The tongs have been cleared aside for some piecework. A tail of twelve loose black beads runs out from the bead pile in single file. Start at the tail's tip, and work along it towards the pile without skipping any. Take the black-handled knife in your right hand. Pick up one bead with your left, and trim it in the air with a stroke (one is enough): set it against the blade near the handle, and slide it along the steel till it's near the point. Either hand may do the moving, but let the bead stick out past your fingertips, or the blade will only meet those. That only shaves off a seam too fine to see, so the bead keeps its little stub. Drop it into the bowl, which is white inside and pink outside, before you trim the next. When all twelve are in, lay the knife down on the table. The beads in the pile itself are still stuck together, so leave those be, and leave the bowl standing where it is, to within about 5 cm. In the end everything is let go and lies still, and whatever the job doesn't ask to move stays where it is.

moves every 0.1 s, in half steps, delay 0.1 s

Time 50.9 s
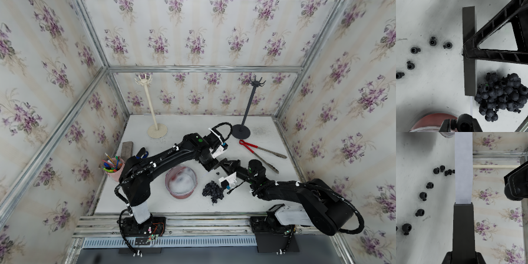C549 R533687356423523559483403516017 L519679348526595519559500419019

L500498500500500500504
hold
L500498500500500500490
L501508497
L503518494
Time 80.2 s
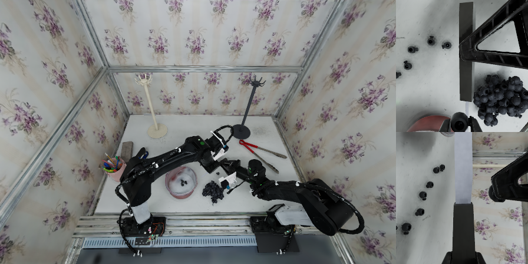C549 R533687356423523559483403516017 L520681347524595520560501420019

L503498496
hold
hold
hold
hold
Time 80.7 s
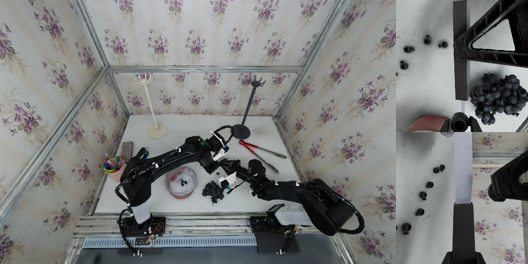C549 R533687356423523559483403516017 L520681346525595518560500420018

L499506498500500500490
L499516494
L499524494
L497530495
L496522497
L497514499
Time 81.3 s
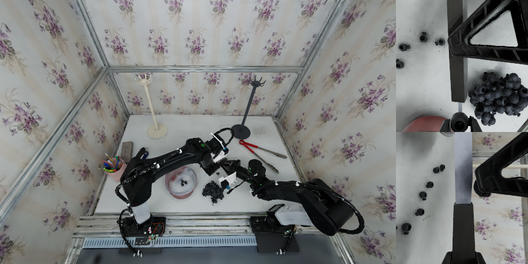C549 R533688356423524559482403516017 L520685345524595517559500419018

L486510492
R500496500 L478508485
R500492500 L464506476
R500492500 L456506470
R501492502 L448508464
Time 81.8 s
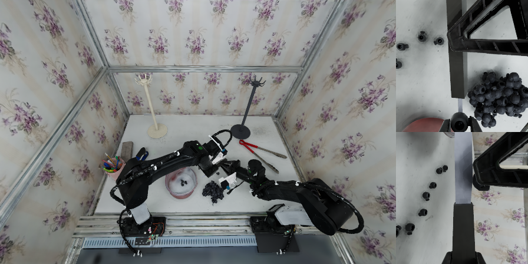C549 R533688355423525559482403517017 L519685343527594519559500419018

R501494502 L446510464
R501496502 L445512462
L447514461
L447512461
L447510461
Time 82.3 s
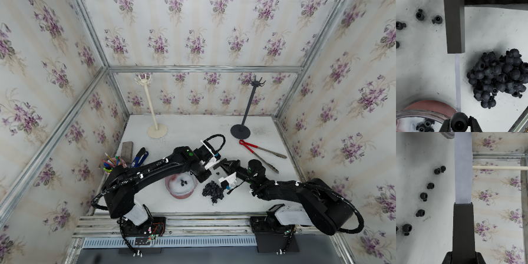C549 R532687355422523559482403515017 L510686337527594519559500419018

L424504474501498502490
L400498484504498500490
R502504499 L397528504506498494490
R502506499 L405562523507498492490
R502506499 L437592523505502493490
